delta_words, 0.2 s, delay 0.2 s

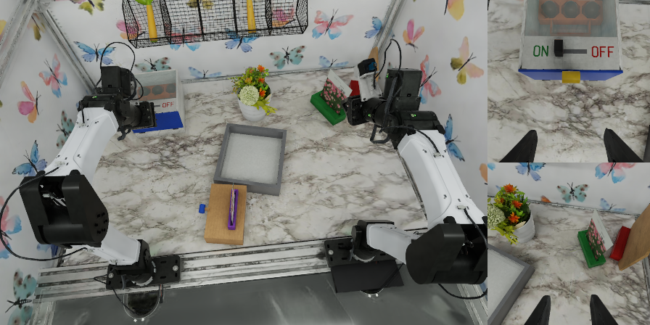R 275 592 533, -22 58 78, 96 0 27, 39. L -318 657 540, -6 83 56, 99 -1 13, 64. Camera 860, -2 86 51, 100 3 0

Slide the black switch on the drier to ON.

done
